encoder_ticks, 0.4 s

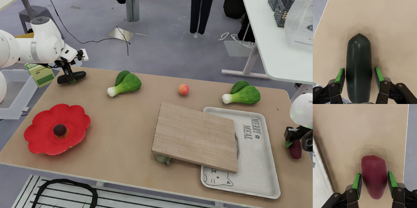R joints -11 4 -4 -134 0 139 -14, 491 -548 27, 0 0 -100, -1 -100 0, 47. L joints 5 36 3 -90 -3 135 66, 736 495 22, 15 2 -99, -83 -54 -14, 55. Camera -1 -71 744, 65 10 -75, 16 -99 0
1919,2099,2007,518,2051,3634,1893,47,2107,2459,2083,1023,2016,3585,2798,55

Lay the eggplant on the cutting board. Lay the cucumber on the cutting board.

1919,2096,2006,522,2051,3627,1894,7,2106,2455,2083,1026,2016,3579,2797,5
